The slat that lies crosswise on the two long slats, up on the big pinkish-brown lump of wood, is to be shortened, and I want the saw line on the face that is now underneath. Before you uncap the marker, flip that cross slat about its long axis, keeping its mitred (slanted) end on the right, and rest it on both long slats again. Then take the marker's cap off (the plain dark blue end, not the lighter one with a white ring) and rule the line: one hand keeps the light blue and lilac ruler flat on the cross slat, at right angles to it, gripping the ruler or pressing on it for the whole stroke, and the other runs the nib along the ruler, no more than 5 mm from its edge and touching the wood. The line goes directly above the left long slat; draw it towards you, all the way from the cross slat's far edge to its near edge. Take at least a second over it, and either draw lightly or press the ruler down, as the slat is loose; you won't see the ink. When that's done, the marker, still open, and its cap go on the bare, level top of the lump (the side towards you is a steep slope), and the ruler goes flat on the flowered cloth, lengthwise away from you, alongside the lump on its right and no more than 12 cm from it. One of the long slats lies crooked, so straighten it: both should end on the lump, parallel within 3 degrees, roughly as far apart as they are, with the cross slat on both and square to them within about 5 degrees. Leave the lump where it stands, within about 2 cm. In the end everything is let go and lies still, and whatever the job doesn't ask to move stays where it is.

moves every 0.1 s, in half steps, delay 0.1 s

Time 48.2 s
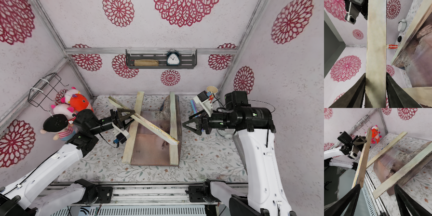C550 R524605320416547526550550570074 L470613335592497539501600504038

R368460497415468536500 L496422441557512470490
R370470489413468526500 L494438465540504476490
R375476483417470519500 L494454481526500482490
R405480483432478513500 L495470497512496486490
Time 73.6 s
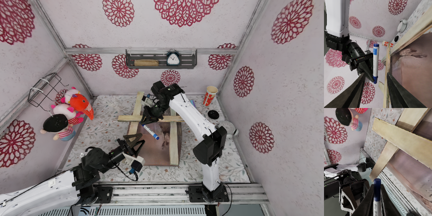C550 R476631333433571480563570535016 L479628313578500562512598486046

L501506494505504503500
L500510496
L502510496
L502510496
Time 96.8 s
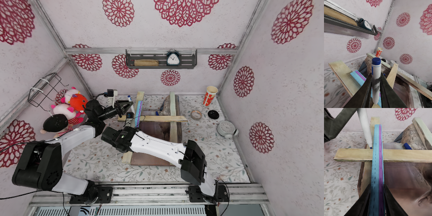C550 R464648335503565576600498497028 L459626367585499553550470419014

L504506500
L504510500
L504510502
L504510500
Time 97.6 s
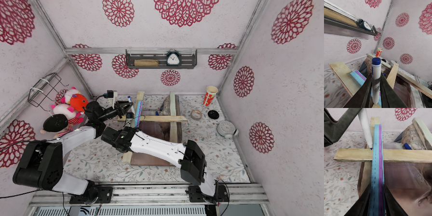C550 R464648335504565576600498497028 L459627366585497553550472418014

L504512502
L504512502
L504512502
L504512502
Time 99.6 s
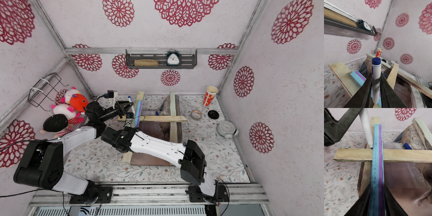C550 R464648335504565576600498497028 L460627367585497553550472418014

L506506489
L508504486
L507504483
L506504481
L506504476
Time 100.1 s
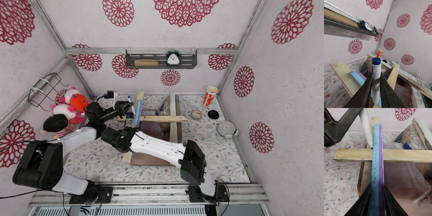C550 R464648335504565576600498497028 L459627367583497555552472420014

L507504474
L507506470496506500490
L508506468496508500490
L508506468496508500490
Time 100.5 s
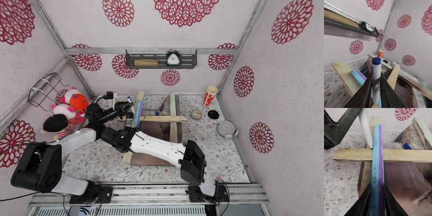C550 R464648335504565576600498497029 L459627366582496557554472421014

L508506468495510502490
L508506468495510502490
L509506466495510502490
L509506466495510502490
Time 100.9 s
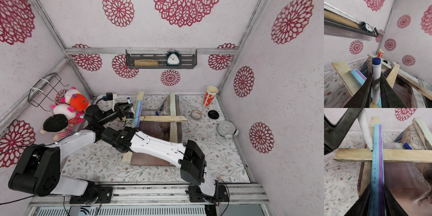C550 R464648335504565576600498497029 L459627364582496558555473421014

L509506466495510502490
L509506466495512502490
L509506466495512502490
L509506466495512502490
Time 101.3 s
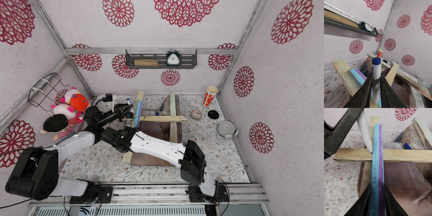C550 R464648335504565576600498497029 L459627362581496558555472421014

L510506465495512502490
L508502464495510502490
L506496464495510502490
L503486465497510501490
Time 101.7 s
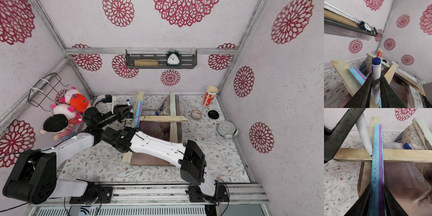C550 R464648335504565576600498497029 L459627360582496558555472421014

L499474468497510501490
L495460468499510502490
L489446469500510500490
L482416474510508499490
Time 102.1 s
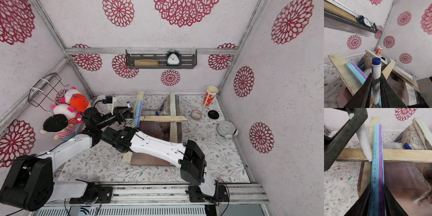C550 R464648335504565576600498497029 L459629357583503556553466423014

L478384477518506496490
L480370482525504495490
L483372484530504496490
L491394484528506495490
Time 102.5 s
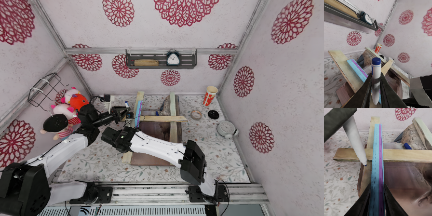C550 R464648335504565576600498497029 L457626356583507555553462424014

L492410485528504495490
L494414485528504495490
L494412485531504494490
L494410485531504494490
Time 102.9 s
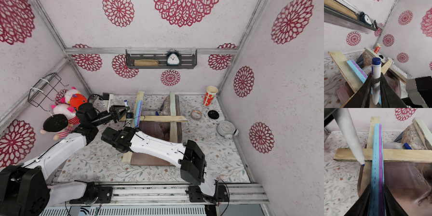C550 R464648335504565576600498497029 L457625356584508554552461424014

L493410487532504495490
L495414488531502497490
L499432490527502496490
L499462493515502497490
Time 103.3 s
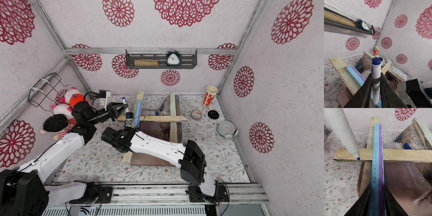C550 R464648335504565576600498497029 L456616355584502554551467421014

L500490500505500498490
L498502504
L500506504
L500508504
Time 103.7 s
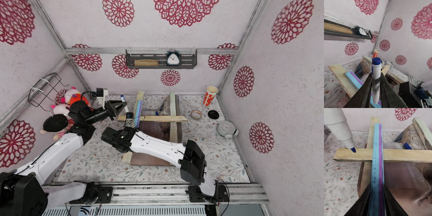C550 R464648335504565576600498497029 L456612354585498553550471418014

L500508504
L500508504
L498508504
L499508502
L499508502
L501508503
L501508503
L499506502
L500506500
L500504500
L500504500
hold
R503492499
R504486500
R517464502504498502490
R529444505508496502490
R562428511512494502490 L506504506500500504490
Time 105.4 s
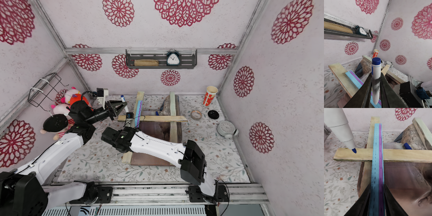C550 R464648335504565576600498497029 L456613354585498553550470418014

R594412519514494503490 L512504511500498509490
R627412534517496507490 L527504526499496522490
R640410548519500510490 L540498535503496536490
R648414555521500516490 L553500533505498553490
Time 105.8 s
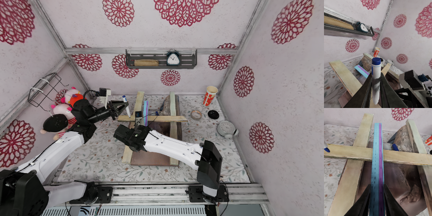C550 R477647334504568574600491502028 L457615355585503553551469420014

R647416557523500517490 L555516525505500566490
R645420556523498517490 L549538506502506576490
R639422555524498515490 L541554491498510583490
R634426554525496513490 L532566470496516587490
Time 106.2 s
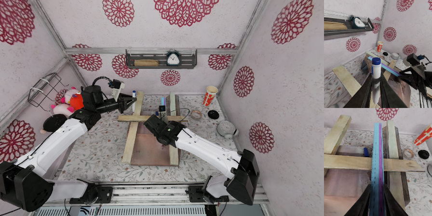C550 R507644341505569573600493500028 L468612360582525552556489418014

R633428553524494511490 L526570455496522591490
R633430553524494511490 L530578448493524594490
R633428553525492509490 L533584447491524597490
R625444547524490506490 L537594448490520599490
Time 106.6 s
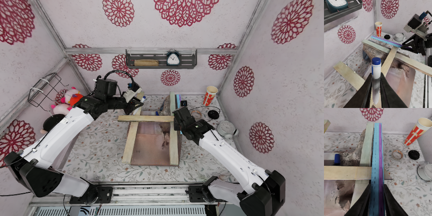C550 R533643348505570572600497497028 L477619356570557543547509412014

R616460542523488503490 L534600450490516602490
R597496532520488502490 L521592448497514603490
R585522528516488500490 L512580448504516602490
R557546524518488501490 L497570451503516590490
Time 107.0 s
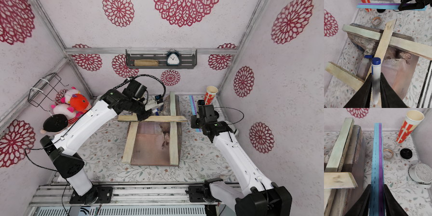C550 R554649351503573568600500497029 L489631348541584534528524407014

R541556529522490498490 L489564458500516580490
R513568534527492496490 L482568474489512558490
R500574543530496496490 L482572488481510540490
R487564550534500496490 L482570495476506523490
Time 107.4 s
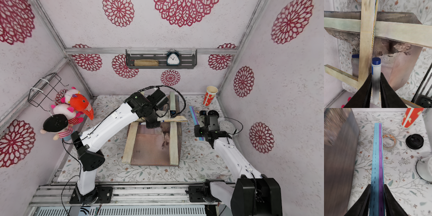C550 R559672347498578562600502501029 L493642342514594530509529405014

R479550559539504496490 L488562496475504512490
R472520564543504496490 L496546495481504506490
R475508564540510497490 L498536492485504503490
R484494555536512497490 L499534488486504504490
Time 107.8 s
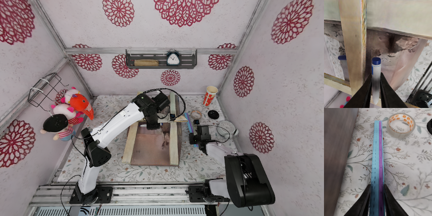C550 R554690347495577564600501506029 L491650343507597523507522403014

R492494548530512498490 L500534491488504505490
R504490539526512498490 L501530494489504503490
R509490534522512498490 L501528494492504502490
R511486531520510497490 L499524493492502502490
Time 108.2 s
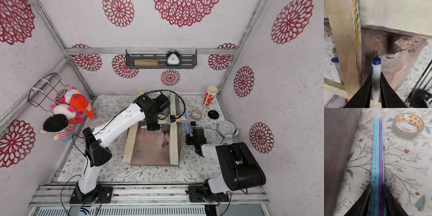C550 R551695350495573568600501506029 L492652342506598520506520402014

R511486526517510498490 L498518495493502501490
R512486520513510498490 L500510496496502500514
R514488517509510496490 L500510496495502502508
R513488514506510497514 L498506495495502502515
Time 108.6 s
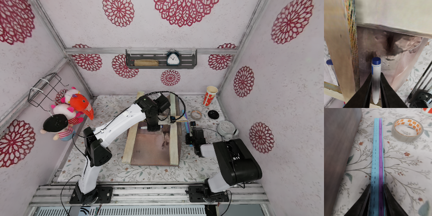C550 R550696352495570572600501505029 L492655342505598519506519402015

R514488512506510497505 L498506495495502502506
R515484510506510497521 L498496495497502501505
R518480510506510497513 L500484496502502501500
R525454504506510497510 L496458498510496494500
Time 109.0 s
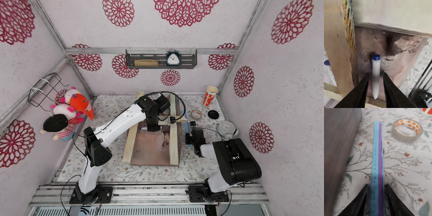C550 R550696352496569572600501505045 L491655341505598518506518402030

R532428499506508497500 L493436501518490487500
R538408498506508497500 L479422498516476470500
R538396505511506497500 L468404496514464453500
R526414514511504497500 L460396494512452436500
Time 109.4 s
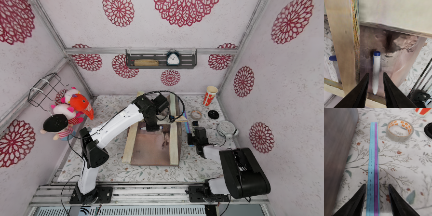C550 R554691349498571571600501502050 L489651341509597521511520403030

R516436517511502497500 L461400497508446422500
R510452519511500497500 L467418489504448418500
R508454523513502498500 L476428485502452417500
R509446530519502499500 L494438490504464429500
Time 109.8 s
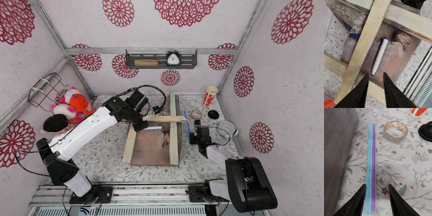C550 R556688347498574568600500502050 L478641338531591528542514410030

R508442536522502498500 L506444494505474441500
R509440539523502499500 L517454502506486460500
R506444535522502498500 L518466505505492473500
R505460525516502500500 L515472506505496482500
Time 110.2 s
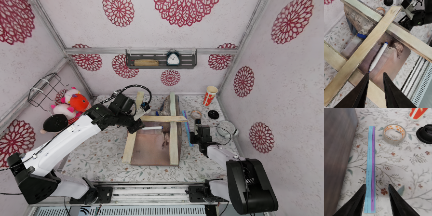C550 R556685348498571570600500502050 L476636336546582533555502417030

R503480515510502499500 L510476503505496487500
R503492506 L506480501505498491500
R503498504 L504480500505498491500
L503482499506498494500
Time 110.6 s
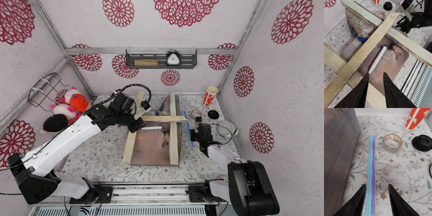C550 R556681351498567574600500502050 L477635337549580534556500417030

L503484499505500496500
L500490500
R503504499
hold
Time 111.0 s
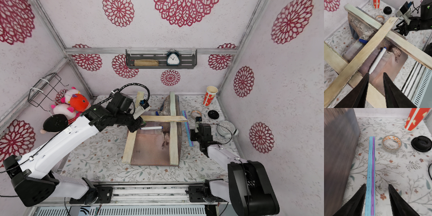C550 R556681351499567574600500502050 L478633337551578536557500418030

hold
R499504497
R499504497
R499504497
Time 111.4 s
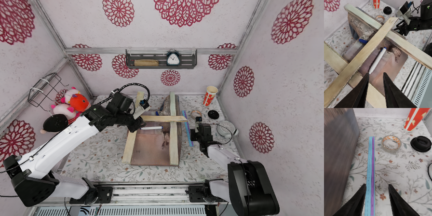C550 R557681351499567574600500501050 L478633337551578536557500418030

R499504497
R499504497
R499504497
R499504497
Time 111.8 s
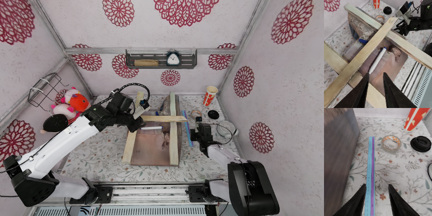C550 R557681351499567574600500501050 L478633337551578536557500418030

hold
hold
hold
hold
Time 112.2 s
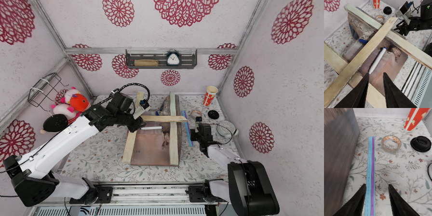C550 R557681351499567574600500501050 L478633337551578536557500418030

hold
hold
hold
hold
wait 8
done
